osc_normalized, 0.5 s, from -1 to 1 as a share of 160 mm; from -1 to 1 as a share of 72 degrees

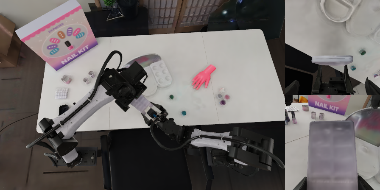R 231 28 102, 69 66 -30, 72 -66 20, 67. L 261 87 191, 5 -22 -97, 72 -67 19, 91. Camera 51 46 898, 31 1 -95, 0 -100 -1

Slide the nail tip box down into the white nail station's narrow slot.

[0.000, -0.001, -0.001, 0.000, 0.000, 0.000, -0.22, 0.007, 0.004, -0.012, 0.002, 0.000, 0.002, -1.00]
